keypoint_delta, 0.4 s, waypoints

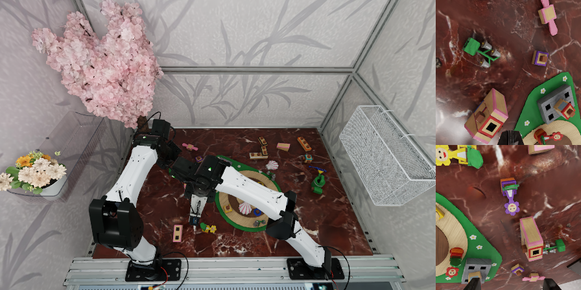R -67 689 338, -17 96 23, -97 -20 11, 49. L -182 692 505, 12 90 43, 69 -39 61, 0. Camera 882, 0 77 64, 100 0 0

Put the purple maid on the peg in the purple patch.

R449588472538491515526511508
